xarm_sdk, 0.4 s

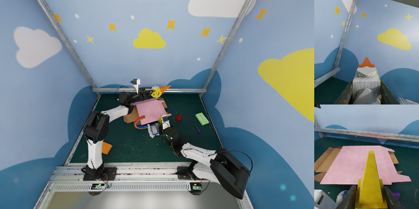R 310 -100 157, 92 32 -23, 33 -94 -1, 38. L 452 -30 343, 19 -91 36, -94 -6 32, 38. Camera -52 -56 800, 63 -2 -78, -1 -100 2
right.set_servo_cartesian([309.7, -100.2, 156.9, -178.1, -76.9, 17.4])
right.set_gripper_position(347)
left.set_servo_cartesian([452.4, -30.0, 342.6, 41.7, -61.0, 55.9])
left.set_gripper_position(351)

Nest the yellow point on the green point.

right.set_servo_cartesian([311.6, -99.6, 142.9, -177.9, -77.2, 17.3])
right.set_gripper_position(291)
left.set_servo_cartesian([452.3, -29.9, 342.8, 41.6, -61.0, 56.0])
left.set_gripper_position(0)
